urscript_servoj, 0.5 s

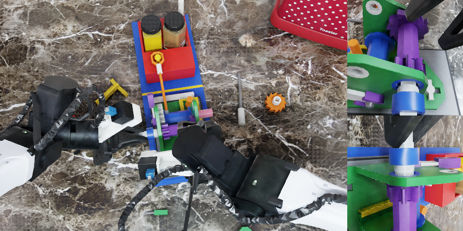R joints 60 78 48 -19 21 -53, 233 -21 131, 61 36 -70, 72 11 69, 48. L joints -21 81 35 -1 49 39, 245 70 105, 12 -87 -47, -99 -16 4, 12. Camera 1 -2 853, 36 1 -93, 0 -100 -1
servoj([1.0516, 1.3597, 0.8440, -0.3243, 0.3729, -0.9279]) # right
rq_move(125) # right
servoj([-0.3686, 1.4196, 0.6028, -0.0257, 0.8630, 0.6758]) # left
rq_move(224) # left

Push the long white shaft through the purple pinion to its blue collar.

servoj([1.0520, 1.3597, 0.8442, -0.3243, 0.3729, -0.9300]) # right
rq_move(123) # right
servoj([-0.3935, 1.4211, 0.6009, 0.0351, 0.8524, 0.6566]) # left
rq_move(255) # left
